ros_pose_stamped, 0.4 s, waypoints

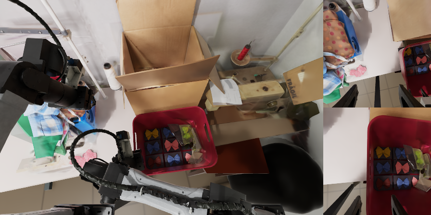R 220 139 245, 58 -5 -81, 15 -97 17, 45. L 355 291 414, 32 -1 -95, -5 -100 -1, 62. Camera 112 30 850, 45 0 -89, 0 -100 0
right_pose: {position: {x: 0.2199, y: 0.1389, z: 0.2455}, orientation: {x: 0.947, y: 0.098, z: 0.299, w: 0.060}}
right_gripper: {position: 0.0450}
left_pose: {position: {x: 0.3546, y: 0.2907, z: 0.4136}, orientation: {x: 0.986, y: -0.027, z: 0.164, w: 0.001}}
left_gripper: {position: 0.0620}

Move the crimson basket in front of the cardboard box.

right_pose: {position: {x: 0.2046, y: 0.0905, z: 0.2768}, orientation: {x: 0.948, y: 0.089, z: 0.299, w: 0.070}}
right_gripper: {position: 0.0452}
left_pose: {position: {x: 0.3545, y: 0.2907, z: 0.4137}, orientation: {x: 0.986, y: -0.027, z: 0.164, w: 0.001}}
left_gripper: {position: 0.0623}
